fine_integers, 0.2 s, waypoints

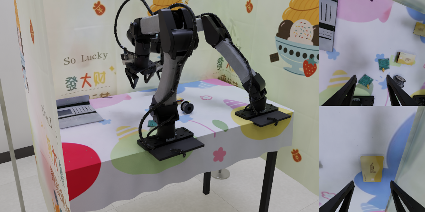R 425 -51 46, 0 1 -100, 100 -6 0, 75. L 244 195 135, 30 -7 -95, 15 -98 12, 64. Camera -823 785 523, 78 -50 -37, -54 -84 0
42536,-5116,4631,-22851,-21430,-164,7538,24411,19492,13524,29963,2611,4522,6401

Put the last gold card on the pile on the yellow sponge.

42300,-5087,3752,-22636,-21741,103,7550,24898,20171,14298,29443,4928,5369,6409
